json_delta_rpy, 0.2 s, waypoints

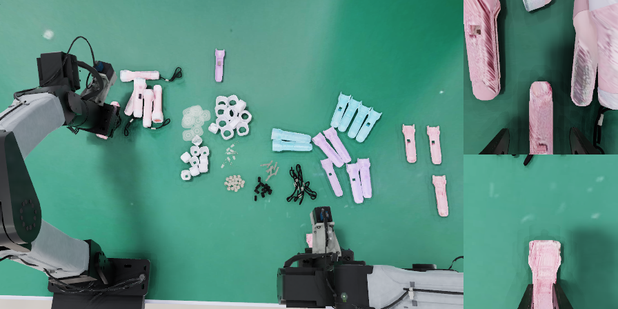R 55 -126 19, 34 3 -94, 11 -99 1, 18. L 341 344 23, 30 -9 -95, -26 -97 1, 55. Camera 17 39 819, 30 2 -95, 3 -100 -1

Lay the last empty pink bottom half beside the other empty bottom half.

{"right": {"position": {"x": 1.5, "y": -2.7, "z": 17.9}, "rotation": {"roll": -0.2, "pitch": 0.0, "yaw": 0.0}, "grip": 0.10}, "left": {"position": {"x": -0.1, "y": -0.6, "z": 16.5}, "rotation": {"roll": -0.1, "pitch": 0.1, "yaw": 0.1}}}
